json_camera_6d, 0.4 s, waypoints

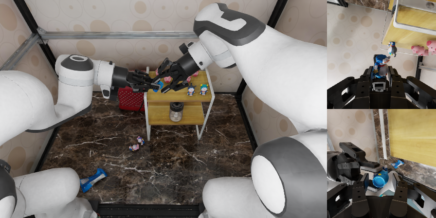R -11 -91 686, -78 52 35, 62 58 52, 44. L -32 -95 685, 96 16 24, -8 -64 76, 27. Camera 892, 0 -64 -77
{"right": {"position": [-0.011, -0.091, 0.686], "rotation": [-0.070, -0.625, 0.778, 0.623, 0.581, 0.523], "gripper": 0.044}, "left": {"position": [-0.032, -0.095, 0.685], "rotation": [-0.274, 0.749, 0.603, -0.079, -0.643, 0.762], "gripper": 0.027}}

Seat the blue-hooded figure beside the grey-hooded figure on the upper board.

{"right": {"position": [-0.012, -0.090, 0.688], "rotation": [-0.069, -0.628, 0.775, 0.624, 0.579, 0.525], "gripper": 0.040}, "left": {"position": [-0.032, -0.095, 0.685], "rotation": [-0.277, 0.748, 0.603, -0.075, -0.643, 0.762], "gripper": 0.000}}
